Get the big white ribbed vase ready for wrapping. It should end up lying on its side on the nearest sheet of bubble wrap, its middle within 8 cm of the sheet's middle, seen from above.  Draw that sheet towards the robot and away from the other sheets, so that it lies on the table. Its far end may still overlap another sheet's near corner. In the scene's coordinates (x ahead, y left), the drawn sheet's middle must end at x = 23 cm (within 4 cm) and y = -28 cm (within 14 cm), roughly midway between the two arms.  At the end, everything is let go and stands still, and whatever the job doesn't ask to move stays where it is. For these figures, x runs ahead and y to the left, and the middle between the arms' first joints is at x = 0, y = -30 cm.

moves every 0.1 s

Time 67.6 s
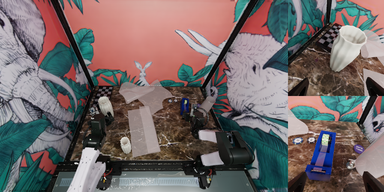C549 R597697382520536591598485485097 L432670352472544585589479540098

L503502500498501500495
L505504500495502500495
L513510499489504499486
L520513499484506498488
L526515498480507497485
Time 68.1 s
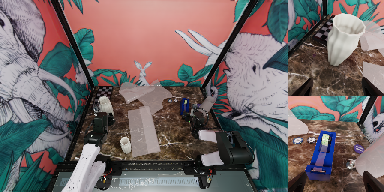C549 R597697382520536591598485485097 L436674353477555581591484537081

L527519496478506497491
L529524494476505497488
L530526493476505498492
L531527492476504498489
L532526491477504498493
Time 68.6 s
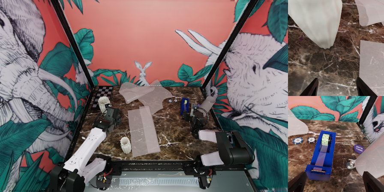C549 R597697382520536591598485485097 L450685353486578561595493531063

L523518492484502498500
L523518492484502498491
L525520493484502498491
L527518495485503498495
L529521495484503498493
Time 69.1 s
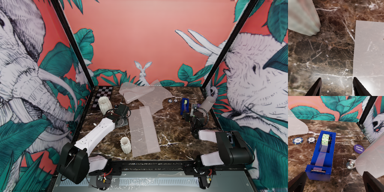C549 R597697382520536591598485485097 L461695352491590543597497526052

L530522494483503498493
L529520495484503498500
L529523493483503498500
L528524492483503498500
L523520493486503498500
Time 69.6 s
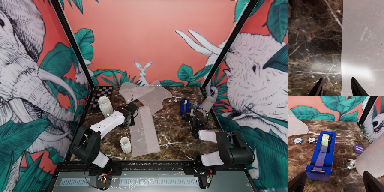C549 R597697382520536591598485485097 L473705352495597525598500520047

L516521493489502499500
L510519494493501499500
L508519496494501500500
L506516496496500500500
L503516494496500501500
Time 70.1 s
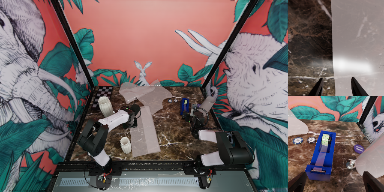C549 R597697382520536591598485485097 L477711352497598519598499518047

L500515493497500501500
L498516493497499501500
L497515493497499502500
L498514494497499502500
L498512494497499502500
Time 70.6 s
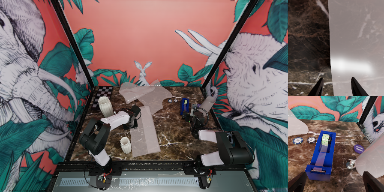C549 R597697382520536591598485485097 L477715352498598519598498518047

L497512493497500502500
L496512492497500502500
L496510492497500502500
L496508492496500502500
L497506493496500502500
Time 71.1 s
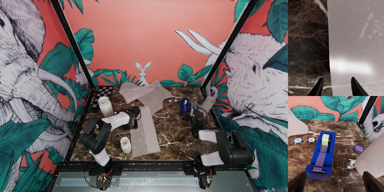C549 R597697382520536591598485485097 L477717352499598519598498518047

L496506492496500502500
L496505493496500503500
L496505493497500503500
L496504493497500502500
L497502495
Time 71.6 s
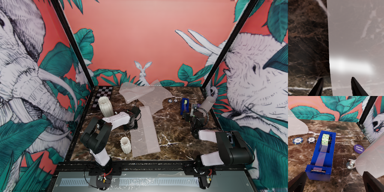C549 R597697382520536591598485485097 L477718352498598518598499518047

L497502495
L498501496
L498501497
hold
hold
